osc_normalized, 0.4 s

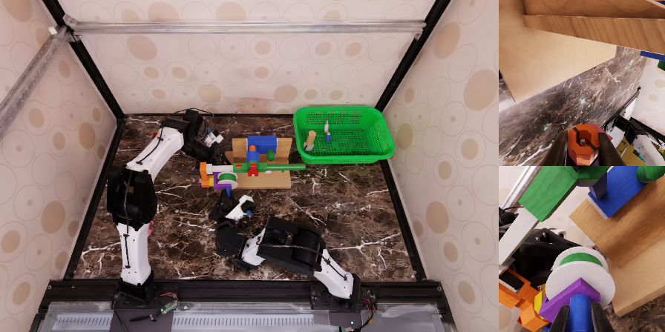R 295 60 123, 100 3 4, 4 -71 -70, 17. L 394 70 136, -10 -71 -70, -1 -70 71, 25. Camera -89 -15 912, 53 0 -85, 0 -100 0

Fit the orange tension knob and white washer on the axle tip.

[-0.036, 0.011, -0.013, -0.013, 0.000, 0.009, 0.14, 0.108, 0.013, 0.007, -0.002, -0.130, 0.017, -0.06]
